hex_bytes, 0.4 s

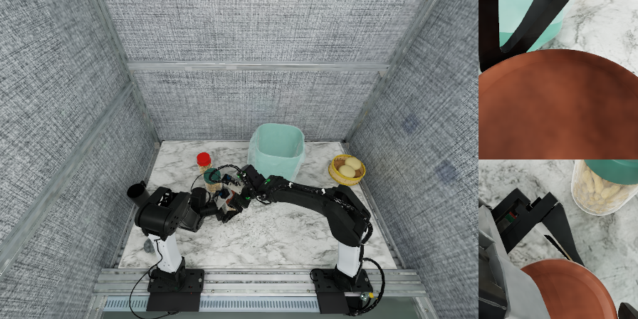R -22 765 421, -55 79 25, 41 0 91, 88. L -28 820 419, 86 34 39, 41 -1 -91, 85. Camera 876, 0 77 64, 100 0 0

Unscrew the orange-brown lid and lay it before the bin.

8028117FFA0080357F5C18078028106CD7FB8645D4
